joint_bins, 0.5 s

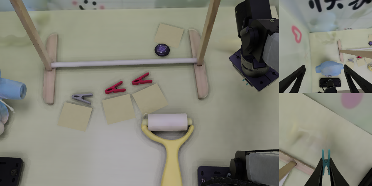R joints 5 75 46 -49 20 58, 247 -345 90, 23 -33 -92, -82 -57 0, 17. L joints 12 76 99 -84 6 11, 274 351 322, 49 0 -87, -1 -100 -1, 93. Camera -100 -87 703, 43 3 -90, 5 -100 -1

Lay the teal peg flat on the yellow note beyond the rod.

187 122 126 105 135 182 26 128 128 128 128 128 128 255
